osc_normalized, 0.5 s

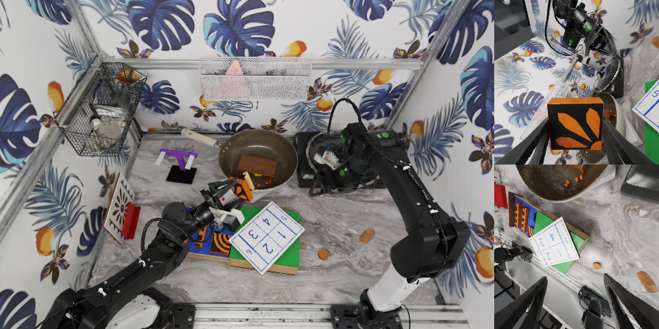R 301 -175 241, 0 44 -90, 32 -85 -42, 78. L 272 76 289, 59 -80 11, -33 -37 -87, 64. Camera -122 54 902, 62 0 -78, 0 -100 1

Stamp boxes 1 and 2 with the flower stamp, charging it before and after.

[0.064, 0.295, 0.226, 0.444, 0.296, -0.208, -0.79, -0.001, -0.001, -0.003, 0.005, -0.002, -0.006, 0.52]
